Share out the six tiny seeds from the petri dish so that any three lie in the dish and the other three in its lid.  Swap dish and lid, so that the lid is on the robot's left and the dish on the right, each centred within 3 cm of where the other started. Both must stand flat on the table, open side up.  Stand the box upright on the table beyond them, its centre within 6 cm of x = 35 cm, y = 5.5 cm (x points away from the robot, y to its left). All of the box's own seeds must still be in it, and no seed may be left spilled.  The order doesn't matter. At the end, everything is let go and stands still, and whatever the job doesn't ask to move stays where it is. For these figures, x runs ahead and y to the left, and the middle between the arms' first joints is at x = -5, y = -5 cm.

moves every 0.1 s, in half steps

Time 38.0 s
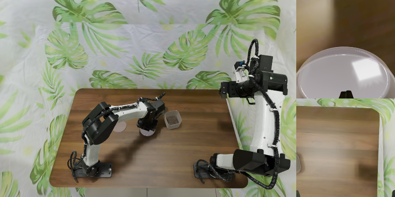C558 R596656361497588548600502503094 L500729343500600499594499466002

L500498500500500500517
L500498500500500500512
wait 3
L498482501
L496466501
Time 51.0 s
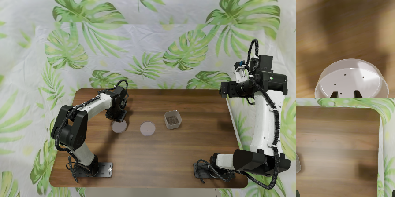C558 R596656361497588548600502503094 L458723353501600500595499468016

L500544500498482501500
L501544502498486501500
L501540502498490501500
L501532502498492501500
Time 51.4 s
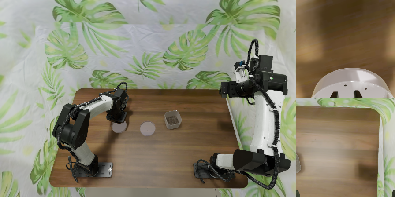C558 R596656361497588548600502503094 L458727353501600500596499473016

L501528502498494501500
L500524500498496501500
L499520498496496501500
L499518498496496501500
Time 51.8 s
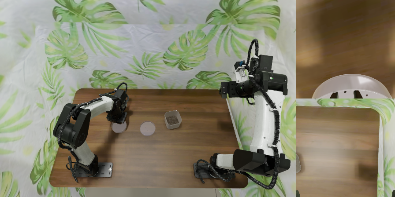C558 R596656361497588548600502503094 L458728353501600501596499473016

L499516498495496503500
L499516496495496503500
L499516496493496502500
L499512498495496503500
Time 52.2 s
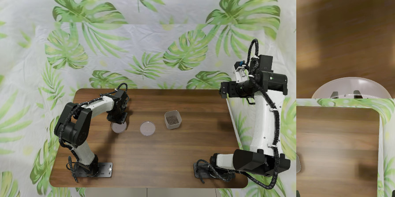C558 R596656361497588548600502503094 L458730353501600500596499474016

L501506498
L501506498
L499506498498498501484
L499506498498500501484
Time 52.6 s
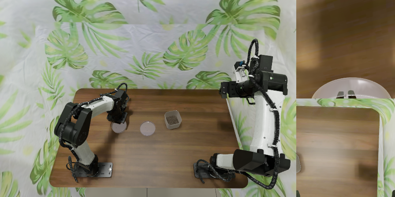C558 R596656361497588548600502503094 L458730354501600500597499475003

L499506498498500501495
L499506498
L499506498
L499506498
L499490498
L499472498
L499460498
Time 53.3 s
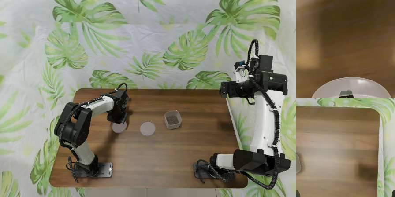C558 R596656361497588548600502503094 L458729353500600499597500475001

L501450498
L501454502
L501460502
L501466502
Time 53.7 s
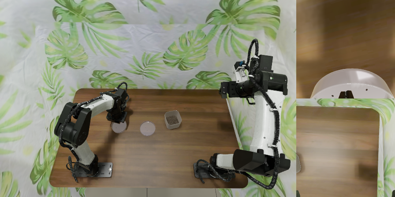C558 R596656361497588548600502503094 L458727352499600497597500475001

L503468505
L504468507
L504468509505500497500
L504470509505500497500
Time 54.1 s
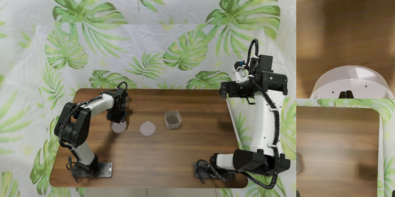C558 R596656361497588548600502503094 L458726353499600497597500475001

L503476505
L502486501
L500494500
hold
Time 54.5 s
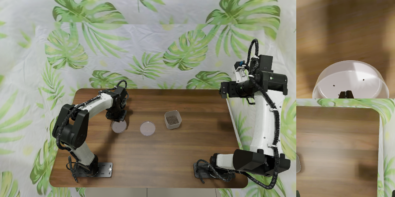C558 R596656361497588548600502503094 L458723353500600498597500475001

hold
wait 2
L506488502
L510474501
L543462494
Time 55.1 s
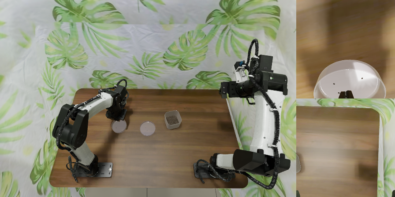C558 R596656361497588548600502503094 L459721354500600499597500475001

L578456483
L612466472
L628482469
L630506467493492504500
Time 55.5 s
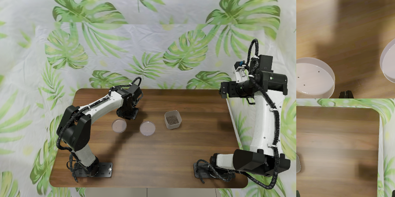C558 R596656361497588548600502503094 L479713352503600503595498470001

L630526467490490505500
L618550468490488507500
L608564471492488506500
L566580482494488507500
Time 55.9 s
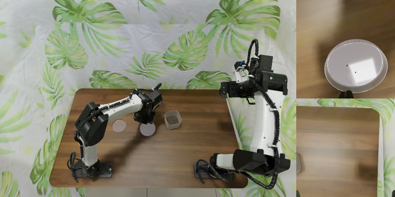C558 R596656361497588548600502503094 L499717347501600501596499471001

L531590493494490505500
L510578503498492501500
L501570502498494501500
L496558499
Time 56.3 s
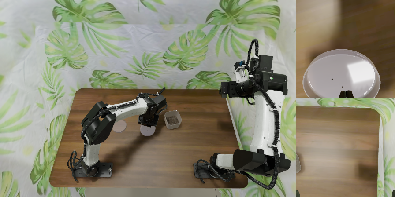C558 R596656361497588548600502503094 L502723347502600501596499473001

L494550498497496503500
L493544496496498505500
L492542493494498505500
L490542493494498505500
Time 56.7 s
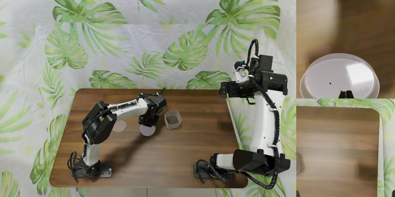C558 R596656361497588548600502503094 L503724347502600501596498474001

L490542493494498505500
L490536493494498505500
L494522498
L499508502
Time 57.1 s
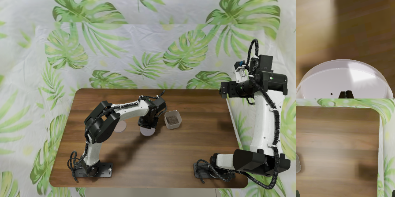C558 R596656361497588548600502503094 L501729346500600499597500474001

hold
hold
hold
hold
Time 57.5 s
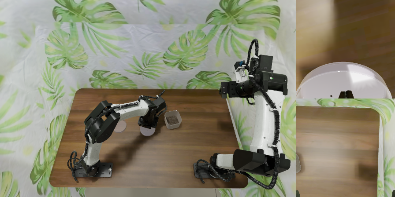C558 R596656361497588548600502503094 L502729347500600499597500475001

R488510499 L499500498499500502516
R476522497500496500500 L499500498499500502516
R445548494500494500488 L499486498499500502512
R423560492504492499488 L499474498
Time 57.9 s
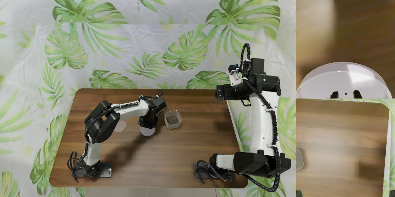C558 R590663360493590544600503508086 L502729347500600499597500475016

R404572493509492498484 L488446499499494502500
R400574500513494498490 L479418500500492500500
R400578506515498498485 L454420507502488499506
R400578513515502498490 L435426510506488495506
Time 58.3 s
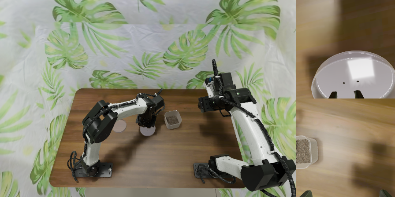C558 R571679355489591541598503521066 L497725347498600498598501479019

R402580515517504499486 L438448507506490495506
R401580517518504501491 L449476496
R413578520518504501486 L475488493
R420576523518504503490 L491486495
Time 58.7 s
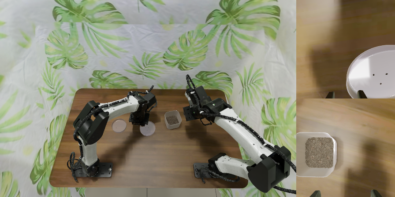C558 R554694353487590541596501528049 L489723347498600497599502486023

R444560527516506503491 L502478501506506495500
R461542526514506502495 L504476501506506495500
R481516528514508502500 L504476501506506495500
R491504522512508501500 L504476501506506495500
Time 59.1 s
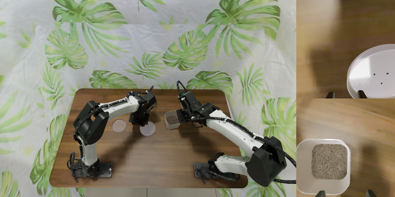C558 R548701354485588544596502528042 L489723347498600497599502485023

R498502514508506500500 L504478501506504495500
R502504509505506497500 L502482499503504497500
R504506507503504497500 L501492498
R505506506503504497500
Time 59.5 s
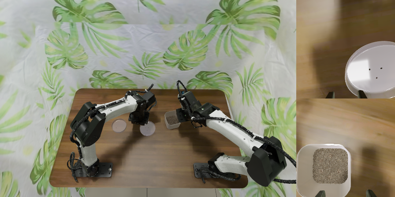C558 R547700355485587546596502527042 L490720348500600500599500483023

R503506505
R503506503
hold
hold
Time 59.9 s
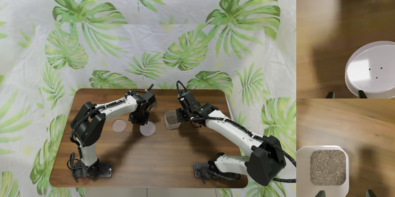C558 R548701356487587547597501525042 L490720348500600499599500483023

hold
hold
hold
hold
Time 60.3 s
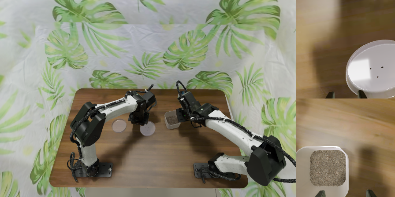C558 R548701356487587548597501525042 L489720347500600499599500483023

hold
R498518508 L500516500
R497534518 L500530500
R495554530 L500546500
R491560537 L503556503
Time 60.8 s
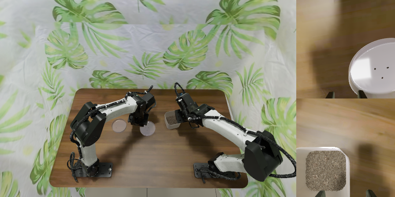C558 R547708357489588545597499525042 L488722346499600498599501483023

R491554537503498503488 L506554508502498499495
R490546535505496504488 L510548509502498499495
R490530526507494506483 L510534509
R492520519507494506489 L510524509
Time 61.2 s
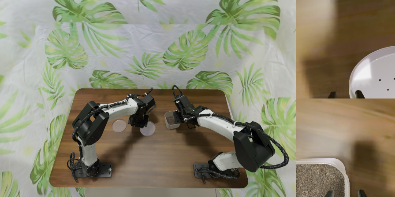C558 R547717360490588546597499525022 L488726346499600498599501483020

R494508513505496506494 L506522508
R493500510503496505500 L505522506
R495498509 L505522504
R496498505 L503518503
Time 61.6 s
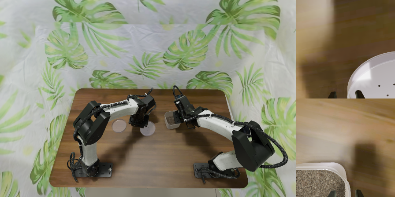C558 R546717361488587548597499525020 L489728347499600499599500483020

R498498506 L501510502
R499500504 L501502502
L502500501
R496498501
